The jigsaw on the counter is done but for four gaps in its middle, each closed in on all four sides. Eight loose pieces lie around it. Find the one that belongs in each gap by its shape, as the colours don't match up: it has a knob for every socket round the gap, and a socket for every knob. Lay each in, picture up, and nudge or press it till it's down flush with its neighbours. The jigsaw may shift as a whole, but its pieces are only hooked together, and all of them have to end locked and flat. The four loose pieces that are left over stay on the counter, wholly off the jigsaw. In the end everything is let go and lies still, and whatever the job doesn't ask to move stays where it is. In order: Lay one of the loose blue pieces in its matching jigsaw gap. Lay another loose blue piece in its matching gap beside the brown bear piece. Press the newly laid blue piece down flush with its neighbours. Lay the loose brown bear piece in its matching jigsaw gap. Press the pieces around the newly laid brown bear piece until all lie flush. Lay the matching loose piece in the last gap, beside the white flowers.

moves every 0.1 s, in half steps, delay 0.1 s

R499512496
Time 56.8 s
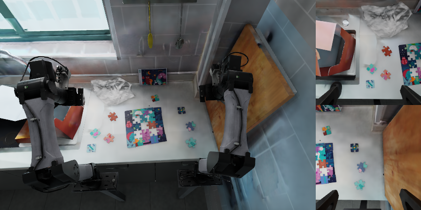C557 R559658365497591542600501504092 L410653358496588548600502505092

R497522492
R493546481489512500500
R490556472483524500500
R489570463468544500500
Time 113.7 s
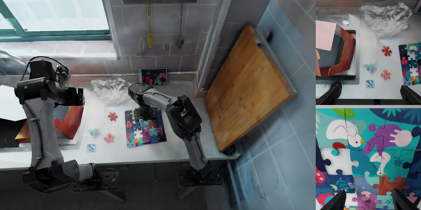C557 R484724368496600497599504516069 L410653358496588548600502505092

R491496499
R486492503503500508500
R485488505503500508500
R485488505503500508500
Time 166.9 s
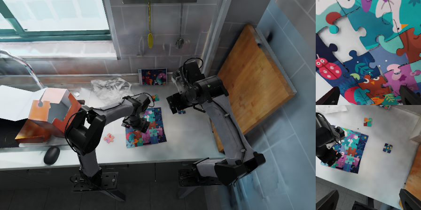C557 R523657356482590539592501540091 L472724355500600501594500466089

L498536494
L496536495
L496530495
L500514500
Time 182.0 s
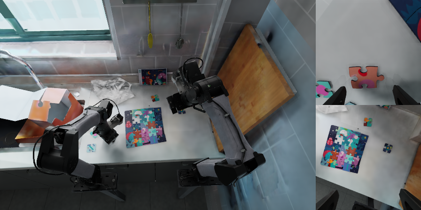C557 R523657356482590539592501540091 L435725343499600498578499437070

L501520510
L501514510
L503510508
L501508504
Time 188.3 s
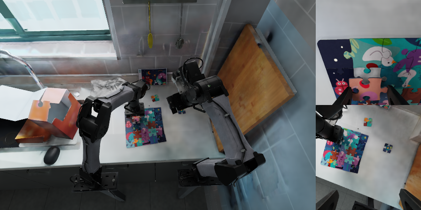C557 R523657356482590539592501540091 L470723374499600499599501512052

L501520497
L500520500500496500500
L500520500
L501520504
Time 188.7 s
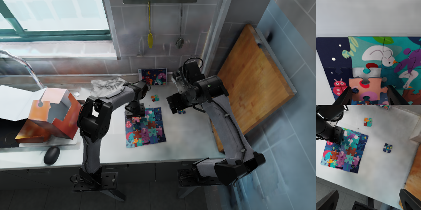C557 R523657356482590539592501540091 L470724373499600498599502514052

L502518506
L503518508
L502516506
L502514506
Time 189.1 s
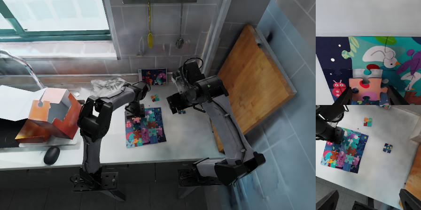C557 R523657356482590539592501540091 L470725373498600497599502514052

L502514506
L502512506
L502512506
L502510506
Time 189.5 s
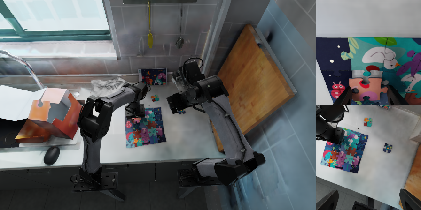C557 R523657356482590539592501540091 L470726373499600498599502514052

L501506504
L501502504
hold
hold
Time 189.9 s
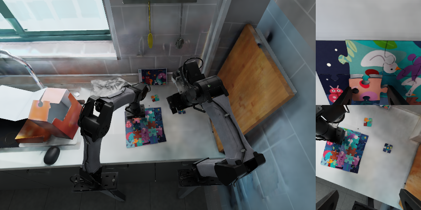C557 R523657356482590539592501540091 L470727373499600499599501515052

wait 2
L499488498
L499476498
L499470498
L499464498
L499470498
L501474502
L501480504
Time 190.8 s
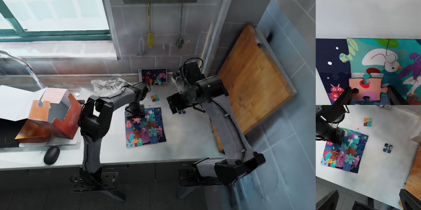C557 R523657356482590539592501540091 L470727373498600498599502515052

L501486504
L502490506
L504492505
L504496505
L504498505
L502498506
L501500504
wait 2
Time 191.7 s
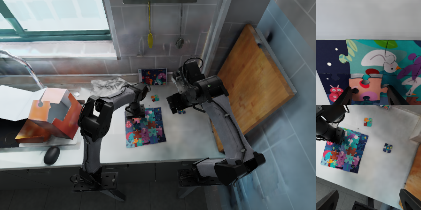C557 R523657356482590539592501540091 L470727373499600498599501515052

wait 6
L500488500
L500476500
L500470500
L500464500500502500500
L500470500
L503474503
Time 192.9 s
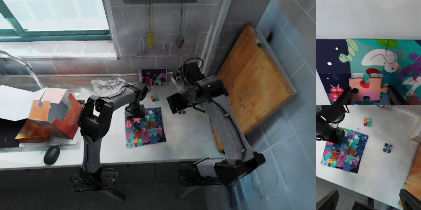C557 R523657356482590539592501540091 L470727373499600498599502515052

L504482505
L504486505
L502490506
L502494506
L502496506
L504498505
L504500505
L504500505
L501500504
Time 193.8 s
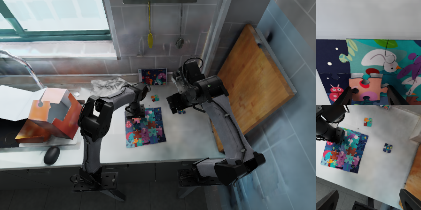C557 R523657356482590539592501540091 L470727373499600498599501515052

L501500504
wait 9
L501486502
L501476502
L501470502
L500464500
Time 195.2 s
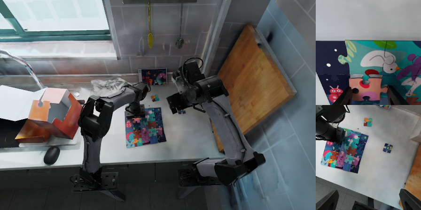C557 R523657356482590539592501540091 L470727373499600499599501514052

L499472496
L497482492
L497490492
L496494495
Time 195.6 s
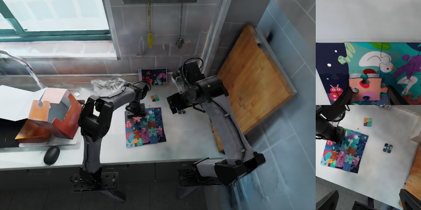C557 R523657356482590539592501540091 L471726374499600499599501514052

L496498495
L496502495
L498504494
L498506494
L498508494
L496508495
L496508495
L495510493
L495508493
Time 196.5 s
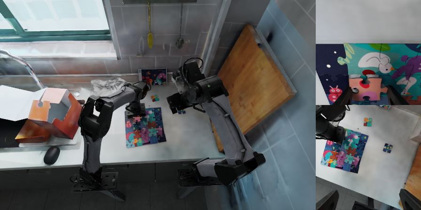C557 R523657356482590539592501540091 L471726375500600500599500514052

L495508493
L495506493
L497506492
L499502496
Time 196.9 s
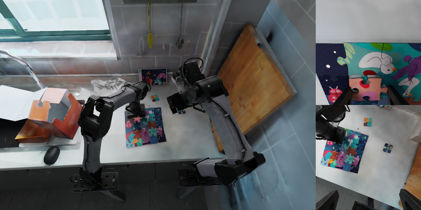C557 R523657356482590539592501540091 L471727374499600499599501514052

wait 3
L498488501
L494476502
L489470504
L484464503
L491470503
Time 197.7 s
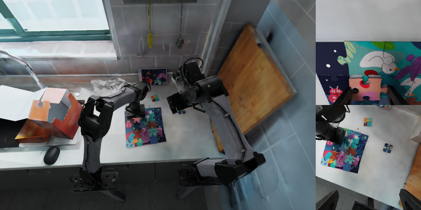C557 R523657356482590539592501540091 L470727373499600498599501514052

L497474503
L503480503
L507484502
L509488501
L507492502
L505494502
L505498502
L505498502
L505500502
